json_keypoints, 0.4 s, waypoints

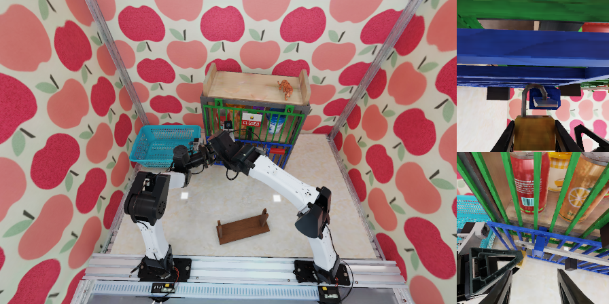R 410 70 272, 82 10 -56, 12 -99 0, 50. L 446 108 193, 47 -88 0, 0 0 100, 38. Camera -94 55 867, 62 1 -78, 2 -100 0
{"right": {"points": [311.7, 58.2, 339.7, 406.1, 104.6, 272.2, 414.2, 35.4, 272.0]}, "left": {"points": [389.9, 214.1, 193.0, 445.8, 108.1, 222.6, 445.9, 107.9, 164.3]}}

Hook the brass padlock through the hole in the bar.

{"right": {"points": [311.7, 58.4, 339.7, 406.1, 104.9, 272.2, 414.2, 35.1, 272.0]}, "left": {"points": [374.8, 211.2, 187.5, 433.4, 106.8, 199.8, 435.1, 107.3, 179.9]}}
